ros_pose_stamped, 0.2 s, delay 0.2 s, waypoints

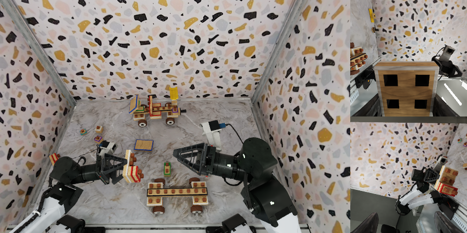R 125 -106 445, 26 97 -3, 31 -11 -94, 77. L 177 83 276, 16 -99 3, 1 4 100, 63. Camera -118 -107 907, 63 2 -77, 0 -100 -3
right_pose: {position: {x: 0.1250, y: -0.1056, z: 0.4448}, orientation: {x: -0.717, y: -0.028, z: -0.205, w: 0.665}}
right_gripper: {position: 0.0770}
left_pose: {position: {x: 0.1773, y: 0.0829, z: 0.2760}, orientation: {x: 0.692, y: 0.060, z: 0.051, w: 0.717}}
left_gripper: {position: 0.0629}

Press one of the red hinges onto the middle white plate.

right_pose: {position: {x: 0.1294, y: -0.1111, z: 0.3894}, orientation: {x: -0.884, y: -0.004, z: -0.208, w: 0.418}}
right_gripper: {position: 0.0772}
left_pose: {position: {x: 0.1571, y: 0.0961, z: 0.2467}, orientation: {x: 0.696, y: 0.094, z: -0.024, w: 0.712}}
left_gripper: {position: 0.0221}
